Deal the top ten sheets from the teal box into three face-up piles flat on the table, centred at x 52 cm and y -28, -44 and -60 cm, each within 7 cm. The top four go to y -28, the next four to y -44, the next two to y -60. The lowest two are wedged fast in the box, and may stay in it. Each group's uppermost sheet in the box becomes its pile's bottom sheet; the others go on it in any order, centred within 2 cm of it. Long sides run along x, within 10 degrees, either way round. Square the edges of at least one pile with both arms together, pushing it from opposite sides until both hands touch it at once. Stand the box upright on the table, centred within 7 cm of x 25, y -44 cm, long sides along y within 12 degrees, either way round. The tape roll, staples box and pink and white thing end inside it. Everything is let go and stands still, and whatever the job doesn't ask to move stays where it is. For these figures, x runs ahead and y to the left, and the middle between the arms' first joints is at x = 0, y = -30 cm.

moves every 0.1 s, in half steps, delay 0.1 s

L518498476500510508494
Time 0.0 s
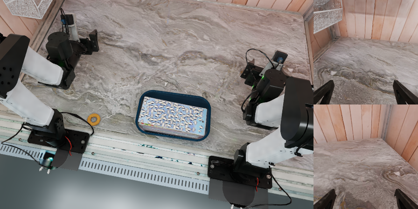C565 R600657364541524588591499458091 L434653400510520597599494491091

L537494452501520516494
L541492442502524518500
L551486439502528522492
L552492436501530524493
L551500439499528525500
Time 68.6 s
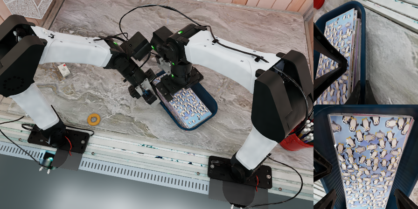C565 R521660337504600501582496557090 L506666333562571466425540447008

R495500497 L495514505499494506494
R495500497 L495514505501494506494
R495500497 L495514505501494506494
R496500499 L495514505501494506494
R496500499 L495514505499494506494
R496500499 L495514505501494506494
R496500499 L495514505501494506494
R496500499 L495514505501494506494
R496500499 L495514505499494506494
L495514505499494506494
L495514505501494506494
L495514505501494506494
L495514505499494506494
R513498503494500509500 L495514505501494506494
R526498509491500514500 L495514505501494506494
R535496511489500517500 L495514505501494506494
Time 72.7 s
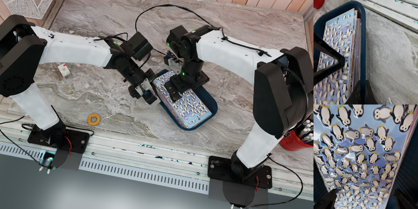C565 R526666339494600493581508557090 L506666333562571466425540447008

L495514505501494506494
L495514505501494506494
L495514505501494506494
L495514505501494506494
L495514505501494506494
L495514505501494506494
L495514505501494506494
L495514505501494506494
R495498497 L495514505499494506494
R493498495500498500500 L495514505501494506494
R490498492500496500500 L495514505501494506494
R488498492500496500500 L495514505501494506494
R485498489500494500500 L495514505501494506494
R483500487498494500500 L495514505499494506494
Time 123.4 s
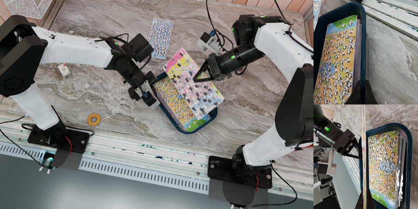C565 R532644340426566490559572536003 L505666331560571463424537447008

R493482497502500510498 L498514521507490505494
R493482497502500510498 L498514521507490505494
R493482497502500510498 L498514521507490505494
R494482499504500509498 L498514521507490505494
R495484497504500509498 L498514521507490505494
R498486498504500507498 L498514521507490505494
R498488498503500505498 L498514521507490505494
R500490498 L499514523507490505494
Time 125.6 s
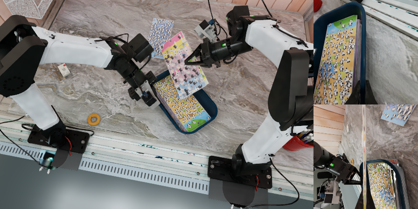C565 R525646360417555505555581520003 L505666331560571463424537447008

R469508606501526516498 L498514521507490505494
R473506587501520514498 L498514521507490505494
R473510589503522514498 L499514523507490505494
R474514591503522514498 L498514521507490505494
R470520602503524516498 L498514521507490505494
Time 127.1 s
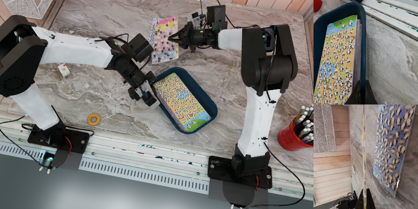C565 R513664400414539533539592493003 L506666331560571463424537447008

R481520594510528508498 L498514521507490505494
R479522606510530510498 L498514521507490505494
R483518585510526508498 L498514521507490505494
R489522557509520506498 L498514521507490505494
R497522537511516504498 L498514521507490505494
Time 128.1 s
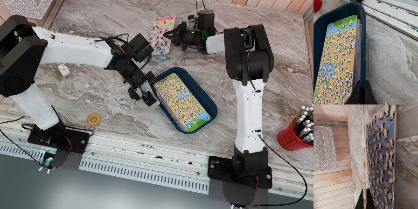C565 R510673414417534544533594490003 L506666331560571463424537447008

R499522515506508499498 L498514521507490505494
R499518515504508497514 L498514521507490505494
R497516515503508493506 L498514521507490505494
R497512513500508480509 L498514521507490505494
R497506515499506467500 L498514521507490505494
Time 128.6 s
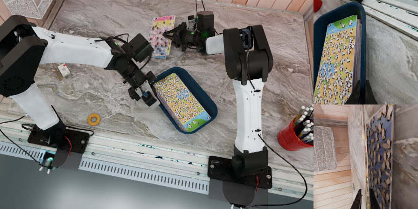C565 R510675414418536544534593488010 L506666331560571463424537447008

R509504513499506457506 L498514521507490505494
R522498510502506451500 L498514521507490505494
R536494505502506451500 L498514521507490505494
R542492504502504449500 L498514521507490505494
R546482503503504456508 L498514521507490505494
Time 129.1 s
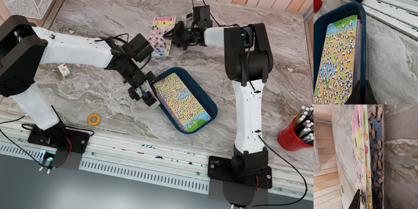C565 R512676413427556541555582485016 L506666331560571463424537447008

R549474500503504465508 L498514521507490505494
R545436499504506471514 L498514521507490505494
R536396507507504472511 L498514521507490505494
R536394486511496473510 L498514521507490505494
R535410460511484475505 L498514521507490505494
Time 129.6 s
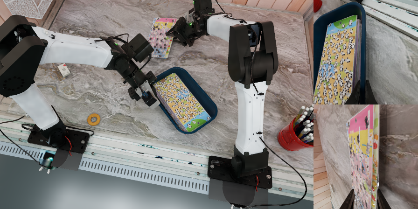C565 R516670411436568537567572483034 L506666331560571463424537447008

R536448437507480476500 L498514521507490505494
R535480423503476475505 L498514521507490505494
R535498413499472476505 L498514521507490505494
R530494418501472477500 L498514521507490505494
R528482419504470479505 L498514521507490505494
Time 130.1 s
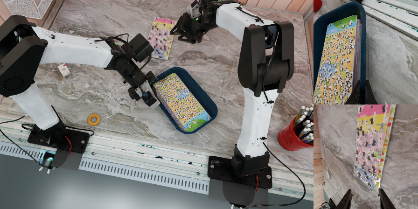C565 R521660397439575527577564496042 L506666331560571463424537447008

R528472419506468480505 L498514521507490505494
R527474421506470480500 L498514521507490505494
R528478419506468480505 L498514521507490505494
R529482412504466481505 L498514521507490505494
R528486417504468481500 L498514521507490505494
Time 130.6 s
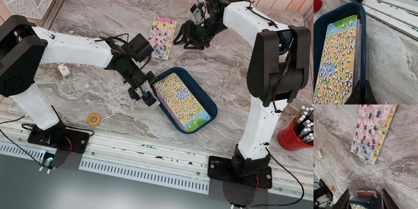C565 R524655381441580515581557513051 L506666331560571463424537447008

R529486414504468479505 L498514521507490505494
R531486414503468477505 L498514521507490505494
R530488418503470477500 L498514521507490505494
R531488414503468477505 L498514521507490505494
R530490410501466475505 L498514521507490505494
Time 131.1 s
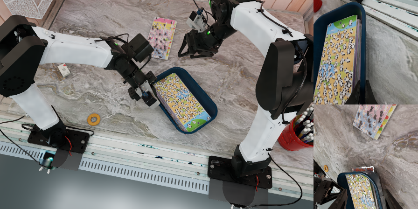C565 R528650366446584505581551529057 L506666331560571463424537447008

R529492412501468475500 L498514521507490505494
R528492408501466475505 L498514521507490505494
R529492404501464475505 L498514521507490505494
R529492410501466475500 L498514521507490505494
R516508421502474469513 L498514521507490505494
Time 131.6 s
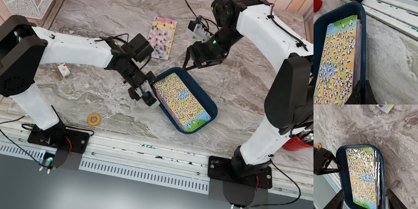C565 R531646352453588497579544544064 L506666331560571463424537447008

R505526434501482463513 L498514521507490505494
R499536445502488461507 L498514521507490505494
R506530468502496469500 L498514521507490505494
R510524482505502473514 L498514521507490505494
R510520488507504474514 L498514521507490505494
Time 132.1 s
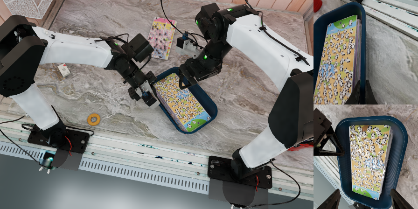C565 R529649339469594490577532555083 L506666331560571463424537447008

R508522488507504476507 L498514521507490505494
R504520489508502478500 L498514521507490505494
R507518493508504480500 L498514521507490505494
R507516494508504480500 L498514521507490505494
R505514495509504482500 L498514521507490505494
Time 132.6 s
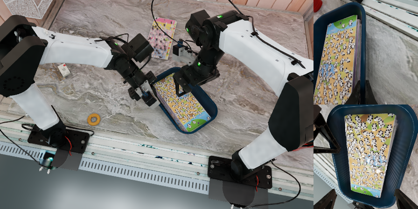C565 R528652335478597490579524556090 L506666331560571463424537447008

R505514497509504482500 L498514521507490505494
R508512500509504486500 L498514521507490505494
R511508504510504488500 L498514521507490505494
R511506506508504490500 L498514521507490505494
R510504508509504492500 L498514521507490505494
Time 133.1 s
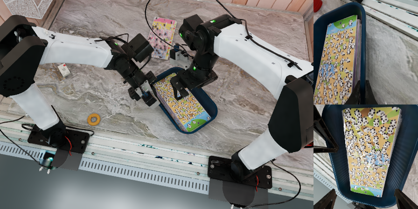C565 R527653334483598490580520556090 L506666331560571463424537447008

R509504506507504493500 L498514521507490505494
R509504506507504493500 L498514521507490505494
R509504506507502493500 L498514521507490505494
R507504507507502494500 L498514521507490505494
R507504507507502494500 L498514521507490505494
R507504507507502494500 L498514521507490505494
R507504507507502494500 L498514521507490505494
R509504506507502494500 L498514521507490505494
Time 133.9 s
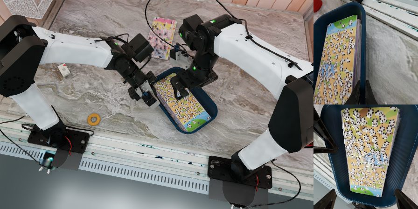C565 R527653334484598491581519556090 L506666331560571463424537447008

R507504505507502494500 L498514521507490505494
R507504505505502495500 L498514521507490505494
R507504505505502495500 L498514521507490505494
R505504505505502495500 L498514521507490505494
R505504505505502495500 L498514521507490505494
R505504503505502495500 L498514521507490505494
R505504503505502495500 L498514521507490505494
R505504503503502495500 L498514521507490505494
R507502503503502495500 L498514521507490505494
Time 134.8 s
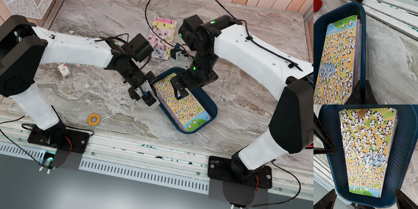C565 R528653334484598492581518556090 L506666331560571463424537447008

R507502503 L498514521507490505494
R507502503503502495500 L498514521507490505494
R505502503505500495500 L498514521507490505494
R505502505505502495500 L498514521507490505494
R505502503 L498514521507490505494
R505502503 L498514521507490505494
R504502501 L498514521507490505494
R502526500501500494500 L498514521507490505494
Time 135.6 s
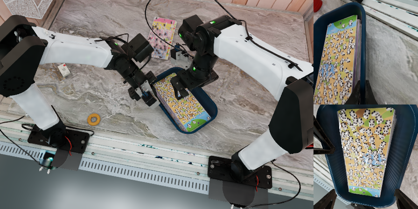C565 R528653334485599493582516555090 L506666331560571463424537447008

R500544500498498492500 L498514521507490505494
R498554500496498491500 L498514521507490505494
R497552505496498491500 L498514521507490505494
R497550507498500492500 L498514521507490505494
R501544504499500494500 L498514521507490505494
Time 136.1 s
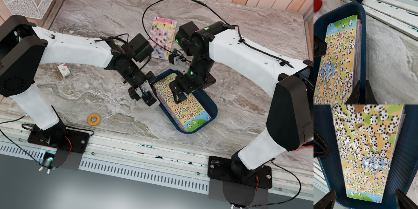C565 R527659333487599491581516556090 L506666331560571463424537447008

R501540504 L498514521507490505494
R501536506 L498514521507490505494
R501532506 L498514521507490505494
R501530504 L498514521507490505494
R502532502501500494500 L498514521507490505494
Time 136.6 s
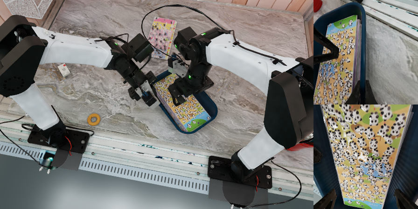C565 R527664334487599491581516556090 L506666331560571463424537447008

R502534500499500494500 L498514521507490505494
R502530502499500494500 L498514521507490505494
R503524504 L498514521507490505494
R503518504 L498514521507490505494
R504518501499502494500 L498514521507490505494
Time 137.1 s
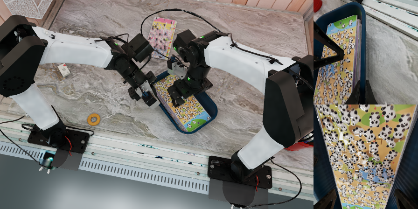C565 R527666334487599491581515557090 L506666331560571463424537447008

R506518499499502494500 L498514521507490505494
R506518499497502495500 L498514521507490505494
R506516499497500495500 L498514521507490505494
R504516499499500494500 L498514521507490505494
R504516499499500494500 L498514521507490505494
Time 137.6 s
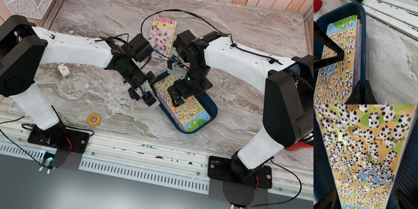C565 R527666334487599491581515556090 L506666331560571463424537447008

R504516501499500494500 L498514521507490505494
R506516499499500494500 L498514521507490505494
R506516499497500495500 L498514521507490505494
R506516499497500495500 L498514521507490505494
R506514499497500495500 L498514521507490505494
R506514501499500494500 L498514521507490505494
R506514501499500494500 L498514521507490505494
R504514501499502494500 L498514521507490505494
R506516501499502494500 L498514521507490505494
R504514501499500494500 L498514521507490505494
R504514501499500494500 L498514521507490505494
R506514499499500494500 L498514521507490505494
R504514499499500494500 L498514521507490505494
R504514499499500494500 L498514521507490505494
R506514499497500495500 L498514521507490505494
R506514499497500495500 L498514521507490505494
R504514501499500494500 L498514521507490505494
R504514501 L498514521507490505494
R504514501 L498514521507490505494
R504514501 L498514521507490505494
R504514501 L498514521507490505494
R504514501 L498514521507490505494
R504514499 L498514521507490505494
R504510499 L498514521507490505494
R502506500 L498514521507490505494
L498514521507490505494
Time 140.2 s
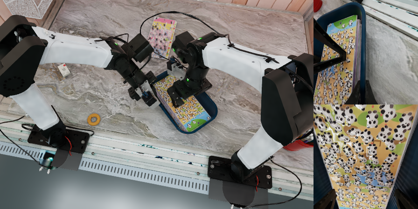C565 R527668334490599491581514557090 L506666331560571463424537447008

L498514521507490505494
L498514521507490505494
L498514521507490505494
L498514521507490505494
L498514521507490505494
L498514521507490505494
R488500490 L498514521507490505494
R476500482 L498514521507490505494
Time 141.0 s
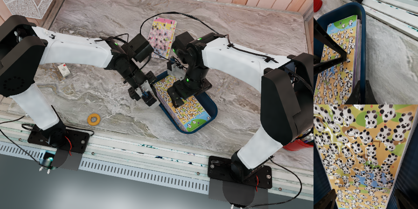C565 R527668334490599491581513557090 L506666331560571463424537447008

R471500479 L498514521507490505494
R474500481 L498514521507490505494
R474498485 L498514521507490505494
R472496481495502507500 L498514521507490505494
R469496480494500509500 L498514521507490505494
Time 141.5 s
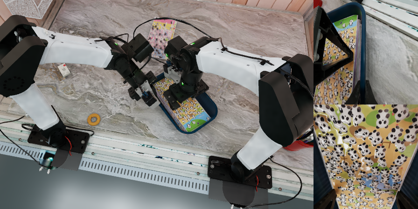C565 R525669333495600494582507556090 L506666331560571463424537447008

R467494476494500511500 L498514521507490505494
R467488476492500512500 L498514521507490505494
R466480474492498512500 L498514521507490505494
R469472478491498514487 L498514521507490505494
R474462481491498514487 L498514521507490505494
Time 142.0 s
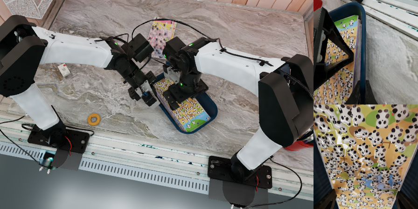C565 R525668333498600496583504555086 L506666331560571463424537447008

R474452483492496520478 L498514521507490505494
R474444485493496528485 L499514523507490505494
R466438483496498540484 L501514524507488505494
R457434478500496549491 L501514524507488505494
R452436475498498560486 L501514524507488505494
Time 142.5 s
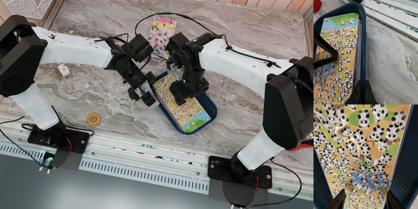C565 R527663333494600498585506553057 L505666330560571462423537448008

R447446472495496564491 L501514524507488505494
R445456472488498572487 L501514524507488505494
R443460473485496577491 L501514524507488505494
R439462474486498580488 L501514524507488505494
R435460473486496582493 L501514524507488505494
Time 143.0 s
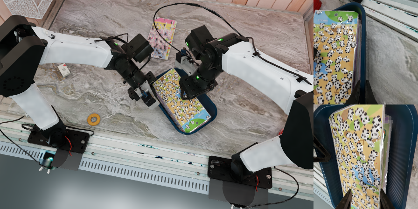C565 R528659334470595502585526547038 L505666330560571462423537448008

R435460473486496582490 L501514524507488505494
R437460474487496584493 L501514524507488505494
R460462494491498567489 L501514524507488505494
R479462515497500554492 L501514524507488505494
R484466520506494538484 L501514524507488505494
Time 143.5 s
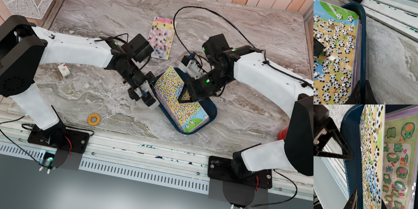C565 R522658330437578494571560538021 L505666330560571462423537448008

R491482516507494523488 L501514524507488505494
R497486513509494514484 L501514524507488505494
R499488513509494513491 L501514524507488505494
R502480512506496511500 L501514524507488505494
R502474512506496511500 L501514524507488505494
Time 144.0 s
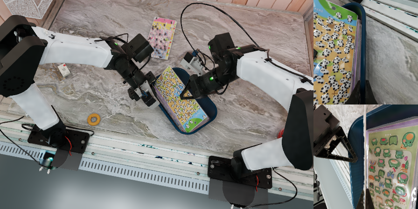C565 R522657332433574494567563539001 L505666330560571462423537448008

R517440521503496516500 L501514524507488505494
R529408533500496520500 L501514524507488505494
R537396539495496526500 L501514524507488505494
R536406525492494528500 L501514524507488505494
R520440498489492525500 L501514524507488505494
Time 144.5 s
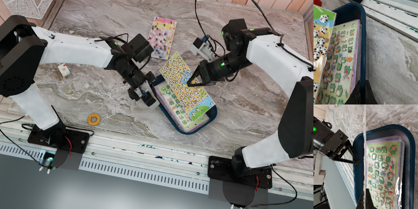C565 R529646341428569496563568538000 L505666330560571462423537448008

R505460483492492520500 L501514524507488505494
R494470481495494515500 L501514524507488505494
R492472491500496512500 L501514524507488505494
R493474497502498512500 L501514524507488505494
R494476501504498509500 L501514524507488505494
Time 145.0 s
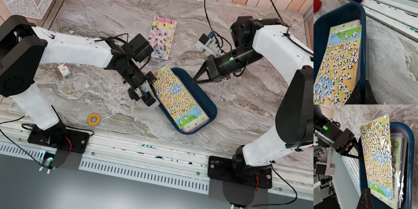C565 R531644339426566490559572536000 L505666330560571462423537448008

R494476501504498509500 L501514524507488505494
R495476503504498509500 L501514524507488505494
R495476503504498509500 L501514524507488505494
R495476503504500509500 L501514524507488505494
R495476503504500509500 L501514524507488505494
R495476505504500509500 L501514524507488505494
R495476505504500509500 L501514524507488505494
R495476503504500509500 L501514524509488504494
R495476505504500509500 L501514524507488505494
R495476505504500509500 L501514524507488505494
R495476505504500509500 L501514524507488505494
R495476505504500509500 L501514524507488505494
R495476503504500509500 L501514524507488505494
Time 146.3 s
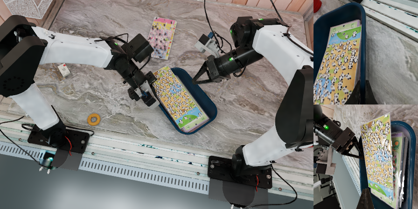C565 R530644339425566490559573536000 L505666330560571462423537448008

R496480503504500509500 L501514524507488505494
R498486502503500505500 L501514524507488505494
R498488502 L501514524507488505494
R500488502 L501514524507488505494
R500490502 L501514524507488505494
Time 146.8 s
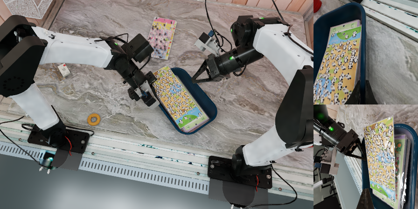C565 R530643339424564490557574536000 L505666330560571462423537448008

R500490502 L501514524507488505494
R500490502 L501514524507488505494
R500490502 L501514524507488505494
R497514515501494496518 L501514524507488505494
R495536527500488488518 L501514524507488505494
R495560536498482480531 L501514524507488505494
R497574535499480474519 L501514524507488505494
R499556525503484477510 L501514524507488505494
R495550515507486476507 L501514524507488505494
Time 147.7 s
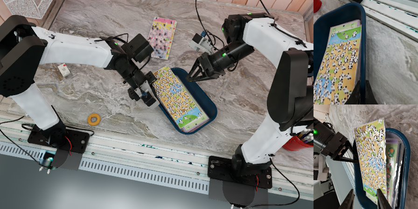C565 R529650344429568482559572537035 L505666330560571462423537448008

R491546508509486474506 L501514524507488505494
R487548507507488474500 L501514524509488504494
R491546508503492477500 L501514524507488505494
R496540509504498481500 L501514524507488505494
R497534507505500485500 L501514524507488505494
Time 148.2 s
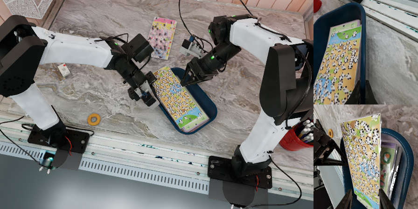C565 R526658344439577478564563544041 L505666330560571462423537448008

R496530503505500487500 L501514524507488505494
R497532496503500487500 L501514524507488505494
R499532494502502489500 L501514524507488505494
R499528494502502491500 L501514524507488505494
R497526495502502491500 L501514524509488504494
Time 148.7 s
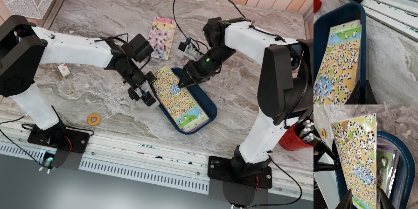C565 R525661344442579480566560546041 L505666330560571462423537448008

R497520496503502493500 L501514524507488505494
R500514498503500493500 L501514524507488505494
R504510497 L501514524507488505494
R504508497 L501514524507488505494
R504508497 L501514524507488505494
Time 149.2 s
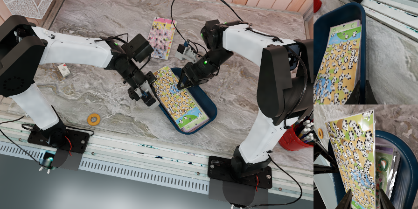C565 R524663344443580480567559546041 L505666330560571462423537448008

R504508497 L501514524507488505494
R504508497 L501514524507488505494
R504508497 L501514524509488504494
R503508495 L501514524507488505494
R501504496 L501514524507488505494
L501514524507488505494
L501514524507488505494
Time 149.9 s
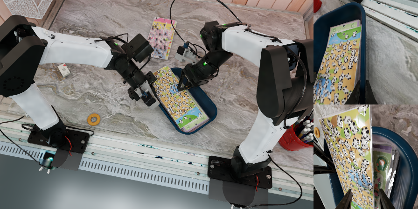C565 R524665344445581480568557546041 L505666330560571462423537448008

L501514524507488505494
L501514524507488505494
R493496495499500504500 L501514524507488505494
R488494490497500507500 L501514524507488505494
R486484491493502516500 L501514524509488504494
R486474493490504522500 L501514524507488505494
R487464495492506528500 L501514524507488505494
R486458493492508528500 L501514524507488505494
